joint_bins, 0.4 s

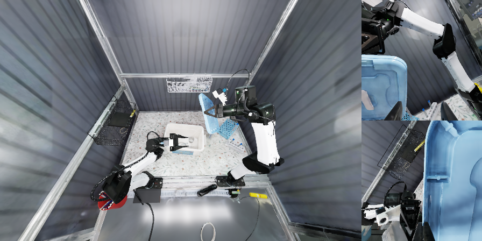R joints 24 93 140 -81 -41 22, 256 -77 506, 31 85 -42, 55 -52 -65, 1. L joints -33 68 32 74 62 -4, 149 33 379, -17 -94 30, -87 0 -50, 42. Camera -121 68 902, 63 -1 -77, -2 -100 0

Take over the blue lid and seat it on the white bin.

142 96 85 187 123 184 0 128 128 128 127 128 128 115
